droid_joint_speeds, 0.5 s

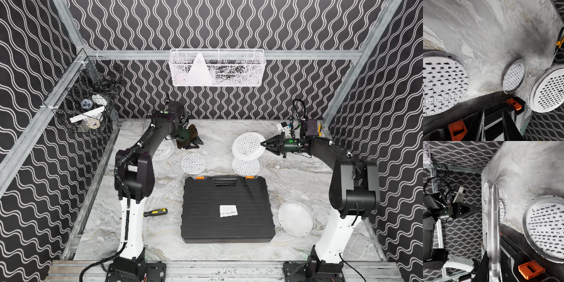R joints -2 112 79 -21 -64 32, 451 -173 159, 30 89 -35, 0 -37 -93, 11. L joints -12 128 117 -59 35 -34, 474 102 135, 15 -61 -78, 21 -75 63, 25. Camera -123 48 879, 64 0 -77, 0 -100 0

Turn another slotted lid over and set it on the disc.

[-0.07, 0.24, 0.33, -0.47, -0.04, -0.40, 1.00, 0.00, 0.00, 0.00, 0.00, 0.00, 0.00, 0.75]
